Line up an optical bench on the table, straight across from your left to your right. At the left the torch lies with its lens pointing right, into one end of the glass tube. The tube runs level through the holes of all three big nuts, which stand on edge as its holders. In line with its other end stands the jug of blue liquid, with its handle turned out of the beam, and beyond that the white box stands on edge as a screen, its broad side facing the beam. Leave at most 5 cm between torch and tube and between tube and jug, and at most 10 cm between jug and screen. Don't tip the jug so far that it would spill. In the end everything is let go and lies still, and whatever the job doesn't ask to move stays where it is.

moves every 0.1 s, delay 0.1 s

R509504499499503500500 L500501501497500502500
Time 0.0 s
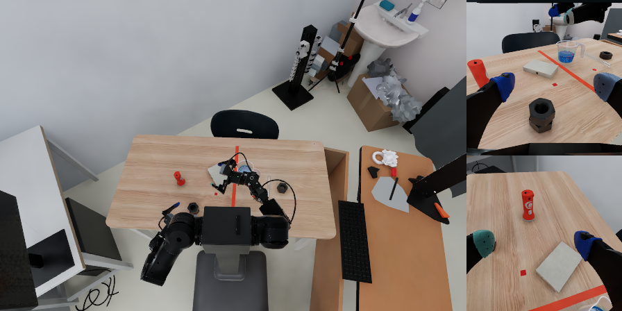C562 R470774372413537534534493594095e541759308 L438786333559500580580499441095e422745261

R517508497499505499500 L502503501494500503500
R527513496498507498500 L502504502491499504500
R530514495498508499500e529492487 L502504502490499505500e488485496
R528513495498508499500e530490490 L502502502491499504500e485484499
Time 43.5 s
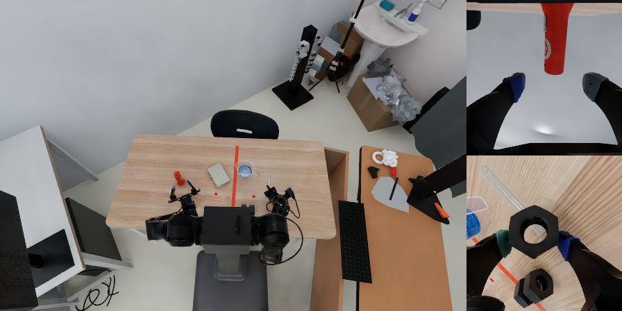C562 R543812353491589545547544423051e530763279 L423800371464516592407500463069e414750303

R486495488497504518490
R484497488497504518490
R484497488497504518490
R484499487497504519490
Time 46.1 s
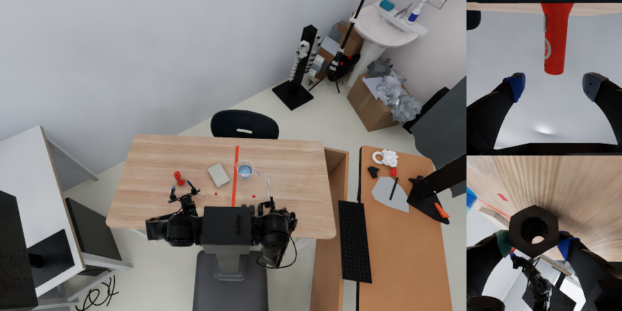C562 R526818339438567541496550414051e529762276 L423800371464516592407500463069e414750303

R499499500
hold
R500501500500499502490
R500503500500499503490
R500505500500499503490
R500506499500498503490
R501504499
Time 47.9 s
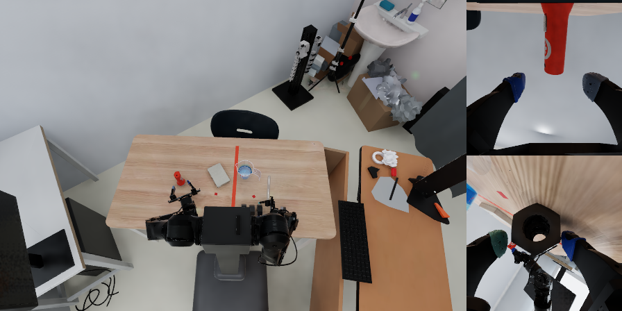C562 R526817339433563540496551414063e531762277 L423800371464516592407500463069e414750303

R505484490502496495500
R505486492503493492500
R505489494503491489500
R504493498504489487500
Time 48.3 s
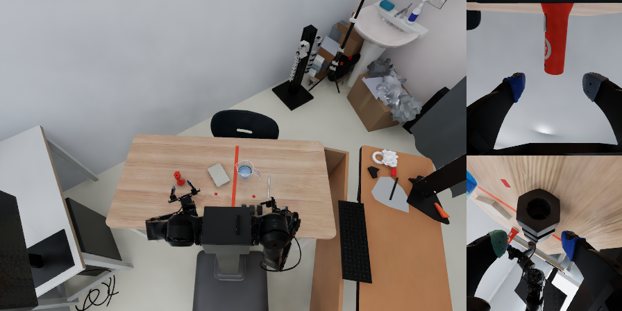C562 R528812336436567538506553415063e532761273 L423800371464516592407500463069e414750303

R505496500505488486500
R505497503505488485500
R504498504505488485500
R503498505506487486487e514497499
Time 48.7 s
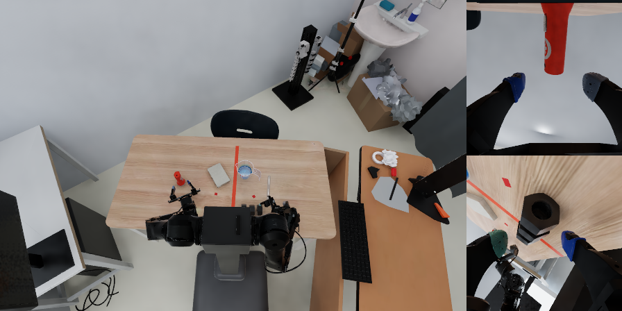C562 R530811337446578532530553421063e535760272 L423800371464516592407500463069e414750303

R504499506506487486487e515497500
R505500506506487485493
R503500507506487486500
R503500509506487486500
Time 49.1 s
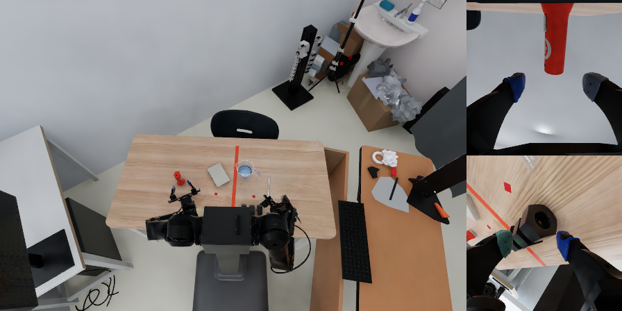C562 R532811339459587528557549434051e540759272 L423800371464516592407500463069e414750303

R503500511506487486500
R503499511506487486500
R503499510506488486500
R503499510506488486500
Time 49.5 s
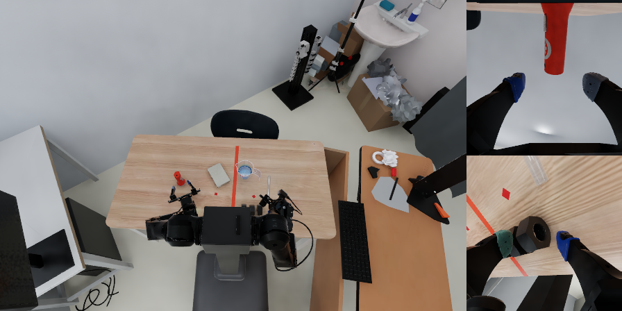C562 R534812342471592528574540446051e543759274 L423800371464516592407500463069e414750303

R503499510506487486500
R503499510506487486500
R503499510506487486500
R502499510506488486500
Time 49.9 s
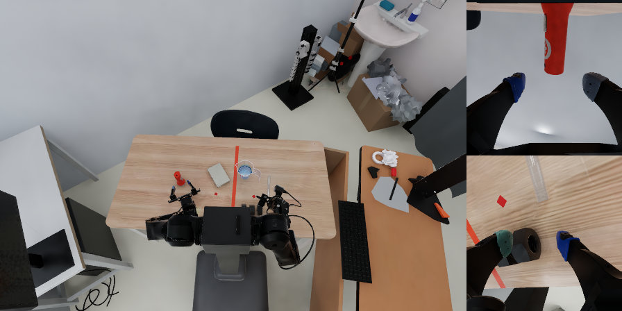C562 R536812346488594531591523465051e546758276 L423800371464516592407500463069e414750303

R502499509505489488500
R500499506503492492500
R502499507504492492500
R502500507504491490500
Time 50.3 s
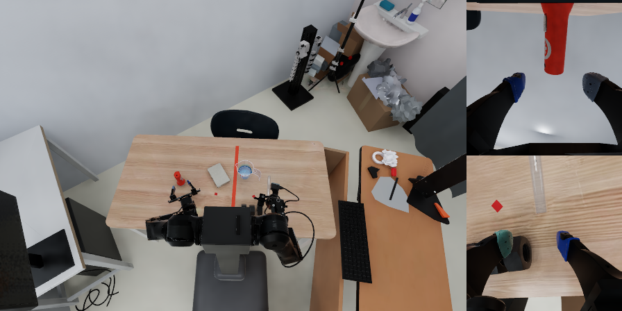C562 R537812348497594534597512477051e548758278 L423800371464516592407500463069e414750303

R501500505503494493500
R500501504502495495500
R503501504502495494500
R501500503501497497500
